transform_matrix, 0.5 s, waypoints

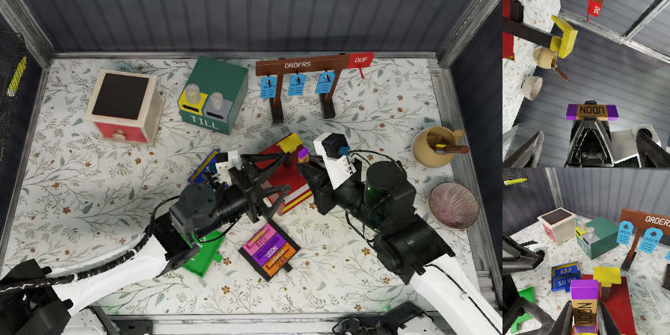R 297 -114 255, 70 62 -36, 64 -76 -8, 19. L 278 -65 251, 52 -86 -4, 33 15 93, 86. Camera 1 2 928, 40 -1 -92, -1 -100 1
right matrix: 0.324 0.641 0.696 0.297 0.176 -0.763 0.621 -0.114 0.929 -0.079 -0.360 0.255; gripper: 0.019
left matrix: 0.792 0.327 0.516 0.278 0.496 0.150 -0.855 -0.065 -0.357 0.933 -0.043 0.251; gripper: 0.086

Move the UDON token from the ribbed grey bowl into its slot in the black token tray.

right matrix: 0.325 0.643 0.693 0.297 0.174 -0.761 0.624 -0.114 0.930 -0.082 -0.359 0.257; gripper: 0.005
left matrix: 0.811 0.300 0.503 0.286 0.482 0.145 -0.864 -0.067 -0.332 0.943 -0.027 0.253
